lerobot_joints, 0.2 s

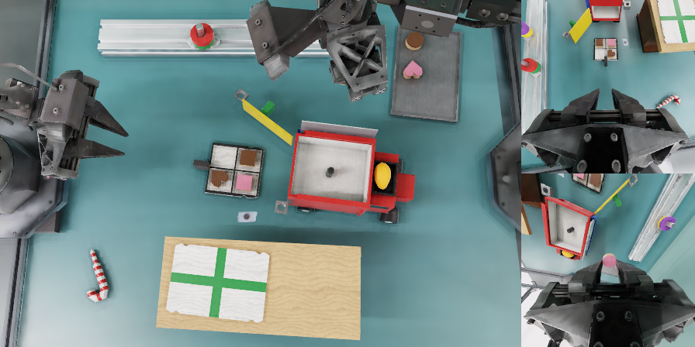R joints -18 10 -2 0 87 -35, 123 -100 191, -1 -7 -100, 96 27 -3, 29. L joints 36 -39 73 -54 34 84, 44 243 101, -8 -66 -75, -99 12 0, 26. Camera -167 -9 796, 23 4 -97, 1 -100 -4
{"right_j1.pos": -18.5, "right_j2.pos": 9.6, "right_j3.pos": -2.1, "right_j4.pos": 0.2, "right_j5.pos": 87.0, "right_j6.pos": -34.6, "right_grip.pos": 39, "left_j1.pos": 36.1, "left_j2.pos": -39.0, "left_j3.pos": 73.3, "left_j4.pos": -54.2, "left_j5.pos": 34.5, "left_j6.pos": 83.6, "left_grip.pos": 35}

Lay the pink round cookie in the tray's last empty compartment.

{"right_j1.pos": -15.4, "right_j2.pos": 12.9, "right_j3.pos": -8.2, "right_j4.pos": 0.2, "right_j5.pos": 88.0, "right_j6.pos": -34.0, "right_grip.pos": 22, "left_j1.pos": 36.1, "left_j2.pos": -39.0, "left_j3.pos": 73.3, "left_j4.pos": -54.2, "left_j5.pos": 34.5, "left_j6.pos": 83.6, "left_grip.pos": 36}
